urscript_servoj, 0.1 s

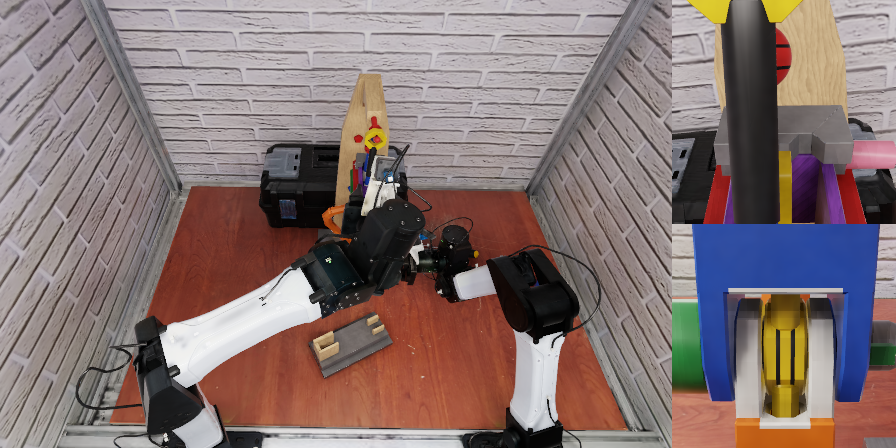R joints 15 122 57 62 -74 -5, 383 -38 133, 2 100 -2, 100 -2 2, 16. L joints -61 94 98 -20 -60 -8, 339 -1 413, 99 -1 -15, -2 -100 -9, 42. Camera -116 65 887, 63 -1 -78, 1 -100 1
servoj([0.2633, 2.1293, 0.9862, 1.0781, -1.2982, -0.0959]) # right
rq_move(211) # right
servoj([-1.0600, 1.6390, 1.7082, -0.3513, -1.0390, -0.1440]) # left
rq_move(140) # left

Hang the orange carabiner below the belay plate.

servoj([0.2432, 2.0980, 0.9700, 1.0090, -1.3437, -0.1286]) # right
rq_move(255) # right
servoj([-1.0660, 1.6555, 1.6928, -0.3349, -1.0460, -0.2111]) # left
rq_move(255) # left
